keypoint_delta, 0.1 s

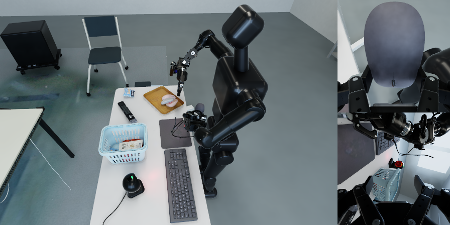R 72 834 1022, -16 37 -92, 10 -92 -39, 81. L 214 990 977, 33 56 76, 92 -3 -39, 61. Camera 1079, 0 71 71, 100 0 0

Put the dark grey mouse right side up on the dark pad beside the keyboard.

R500500500499504502500496498 L486502490456534487537520467
